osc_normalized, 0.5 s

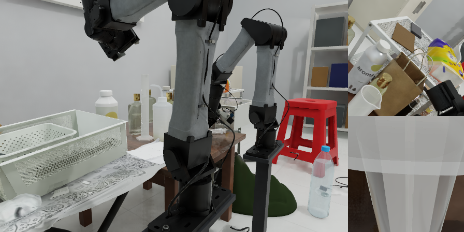R 269 -266 19, 23 21 -95, -72 69 -2, 19. L 372 36 343, 35 -92 -15, -71 -37 60, 57. Camera -215 582 263, 59 -79 -19, -80 -60 0

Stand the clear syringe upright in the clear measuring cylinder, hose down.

[-0.150, -0.082, 0.122, -0.054, 0.024, -0.016, 0.68, 0.000, 0.000, 0.000, 0.000, 0.000, 0.000, -0.23]
